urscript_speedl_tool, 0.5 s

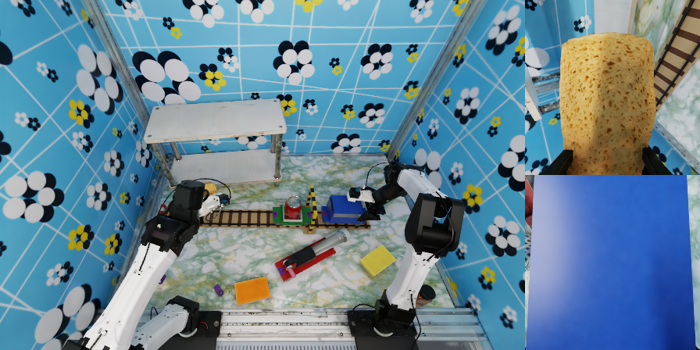R 367 813 487, -51 86 1, 4 1 100, 81. L -236 621 412, -27 58 76, 14 81 -57, 55. Camera 894, -1 77 64, 100 1 0

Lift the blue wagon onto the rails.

speedl(in_tool([0.000, 0.001, 0.001, 0.00, 0.00, 0.00]), a=5) # right
rq_move(69) # right
speedl(in_tool([0.000, 0.000, 0.000, 0.00, 0.00, 0.00]), a=5) # left
rq_move(136) # left
